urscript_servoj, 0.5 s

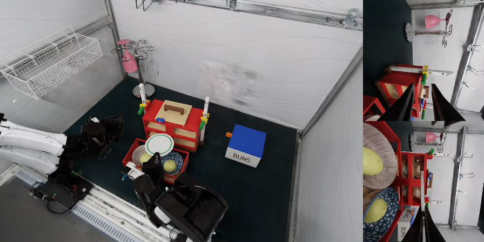R joints 77 91 17 70 56 -91, 205 -24 158, 93 37 -4, 1 9 100, 5. L joints -49 57 16 27 -57 -102, 279 201 193, 98 15 -13, 13 3 99, 34. Camera -134 -299 817, 61 30 -73, 44 -90 0
servoj([1.3368, 1.5939, 0.2973, 1.2198, 0.9727, -1.5859]) # right
rq_move(242) # right
servoj([-0.8484, 0.9968, 0.2826, 0.4740, -0.9962, -1.7740]) # left
rq_move(161) # left

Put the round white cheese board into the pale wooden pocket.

servoj([1.2349, 1.6394, 0.3419, 1.3047, 0.8852, -1.5944]) # right
rq_move(255) # right
rq_move(160) # left
